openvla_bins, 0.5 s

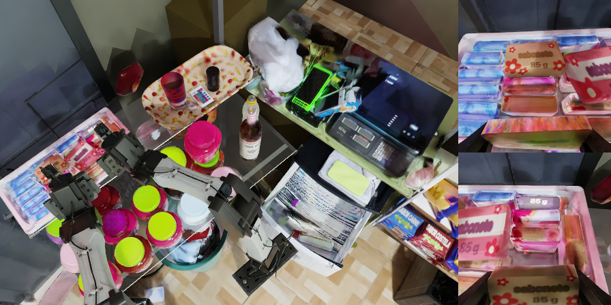R -346 -6 1044, -61 -21 76, 66 -67 34, 82. L -454 104 988, -55 -25 80, 73 -61 31, 84. Camera 1231, 0 -45 -89

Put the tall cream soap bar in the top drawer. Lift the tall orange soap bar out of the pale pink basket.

128 110 93 128 128 128 114 128 112 95 128 127 128 120
